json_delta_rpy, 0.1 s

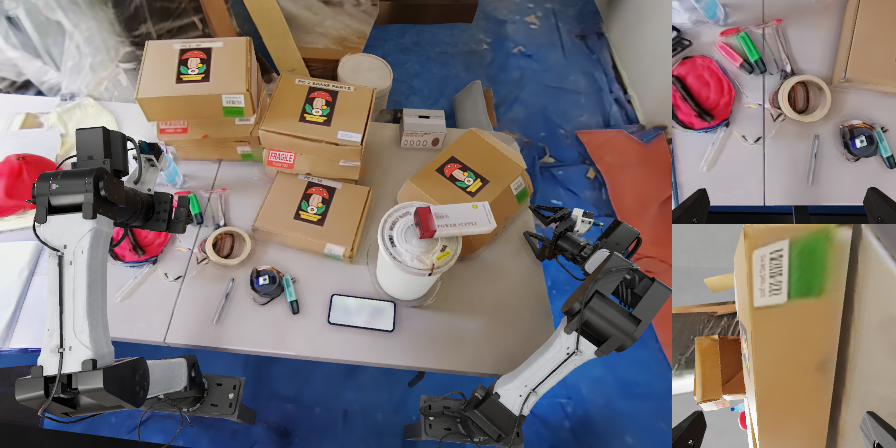R 465 -467 78, 76 57 -32, -24 -22 -95, 95. L 272 346 290, 42 1 -91, -1 -100 -2, 95. Camera -81 -5 916, 50 3 -86, 9 -100 2

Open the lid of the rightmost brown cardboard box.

{"right": {"position": {"x": 0.5, "y": 0.3, "z": -2.4}}}
